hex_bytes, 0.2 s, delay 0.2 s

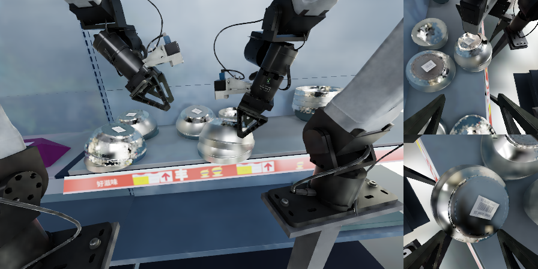R 105 164 407, -34 93 14, 36 -1 93, 91. L -92 95 424, 64 77 2, 6 -3 -100, 91. Camera 244, -2 41 91, 100 5 0

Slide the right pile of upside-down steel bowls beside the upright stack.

7B98DE7AD9369B45FC0118357E9916817805805001
